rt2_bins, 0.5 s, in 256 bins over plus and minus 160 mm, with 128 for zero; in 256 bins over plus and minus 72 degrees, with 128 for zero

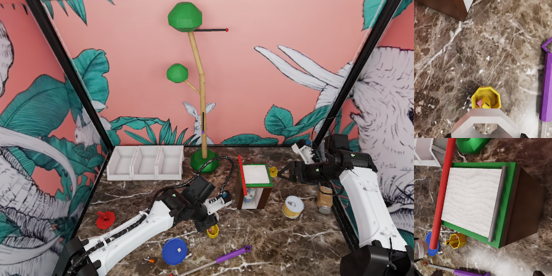R 371 -257 265, 37 58 -73, 21 -82 -54, 64. L 267 11 160, 22 -41 -89, -90 -42 -3, 45. Camera -48 15 882, 70 1 -71, 0 -100 -1

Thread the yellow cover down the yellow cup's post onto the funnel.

0 206 86 82 99 114 119 75 137 114 108 140 134 131 255
